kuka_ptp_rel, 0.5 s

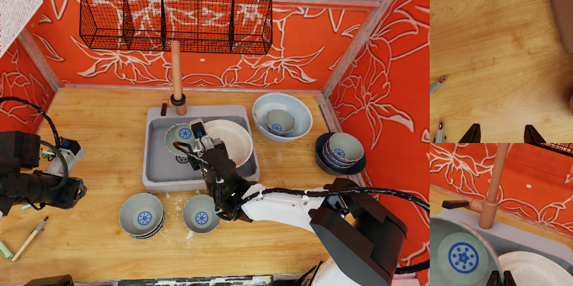R joints 48 102 49 42 34 -8, 392 -10 173, 96 23 -17, 27 -93 24, 5. L joints 5 63 52 -58 7 18, 238 305 146, 37 -10 -92, -25 -97 0, 38. Camera 0 0 717, 56 -7 -83, -3 -100 7

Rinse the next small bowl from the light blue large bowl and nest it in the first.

R: PTP_REL {A1 0.32, A2 10.60, A3 -2.01, A4 26.68, A5 -0.56, A6 -12.25}
R: GRIP(0.0)
L: GRIP(38.5)
